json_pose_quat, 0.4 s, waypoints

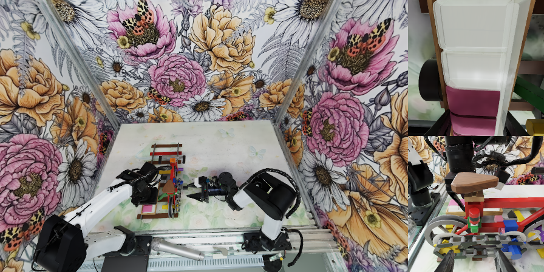R 197 37 126, 1 99 -11, 100 -1 0, 45. L 172 230 78, 2 1 -100, 0 -100 -1, 53. Camera -98 -26 885, 63 -1 -77, -3 -100 0
{"right": {"position": [0.197, 0.037, 0.126], "rotation": [0.469, -0.530, -0.523, -0.474], "gripper": 0.045}, "left": {"position": [0.172, 0.230, 0.078], "rotation": [0.007, -1.000, 0.001, -0.009], "gripper": 0.053}}

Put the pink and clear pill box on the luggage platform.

{"right": {"position": [0.220, 0.014, 0.106], "rotation": [0.473, -0.525, -0.527, -0.472], "gripper": 0.037}, "left": {"gripper": 0.068}}
